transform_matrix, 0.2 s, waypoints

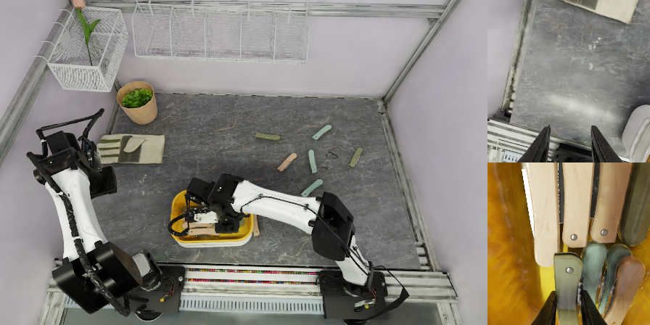R 154 80 99, 2 0 -100, 100 6 2, 25. L 215 427 192, 23 8 -97, 31 -95 0, 40. Camera -96 43 936, 48 -1 -88, 2 -100 2
right matrix: -0.057 0.998 0.017 0.154 0.998 0.057 0.000 0.080 -0.001 0.017 -1.000 0.099; gripper: 0.025
left matrix: 0.921 0.312 0.232 0.215 0.303 -0.950 0.076 0.427 0.244 0.001 -0.970 0.192; gripper: 0.040

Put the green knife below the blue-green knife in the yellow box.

right matrix: -0.048 0.999 -0.001 0.151 0.999 0.048 -0.014 0.071 -0.014 -0.002 -1.000 0.132; gripper: 0.039
left matrix: 0.921 0.312 0.233 0.215 0.302 -0.950 0.076 0.427 0.245 0.000 -0.970 0.192
